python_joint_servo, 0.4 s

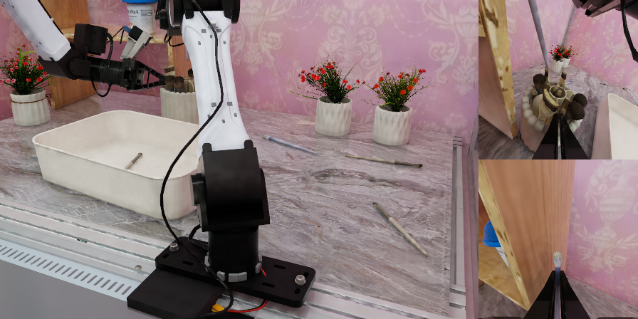R joints 37 128 105 26 11 -2, 558 77 288, 90 44 1, 44 -90 3, 7. L joints -8 119 61 42 55 -4, 468 96 132, 42 -89 -16, -84 -45 30, 4. Camera -438 -509 378, 84 38 -39, 41 -91 0
right.servo_j([0.651, 2.239, 1.824, 0.446, 0.189, -0.028])
right.gripper.move(0.007)
left.servo_j([-0.145, 2.082, 1.070, 0.732, 0.964, -0.067])
left.gripper.move(0.004)

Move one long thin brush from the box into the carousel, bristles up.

right.servo_j([0.658, 2.293, 1.739, 0.612, 0.205, -0.018])
right.gripper.move(0.005)
left.servo_j([-0.145, 2.099, 1.068, 0.702, 0.963, -0.070])
left.gripper.move(0.005)
